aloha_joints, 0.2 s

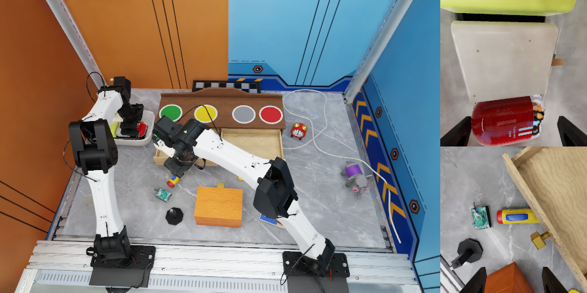R joints 58 132 132 -73 -2 2, 264 136 145, 13 26 -96, 84 -55 -4, 57. L joints 6 135 116 -59 2 -82, 502 357 47, 18 -2 -98, 98 -2 18, 90. Camera -134 -26 905, 54 4 -84, 4 -100 -2
[0.107, 2.352, 2.019, -1.037, 0.039, -1.433, 0.95, 1.010, 2.311, 2.308, -1.271, -0.027, 0.035, 0.60]

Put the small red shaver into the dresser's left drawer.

[0.105, 2.388, 2.007, -1.034, 0.035, -1.427, 0.96, 1.010, 2.311, 2.308, -1.271, -0.027, 0.035, 0.60]
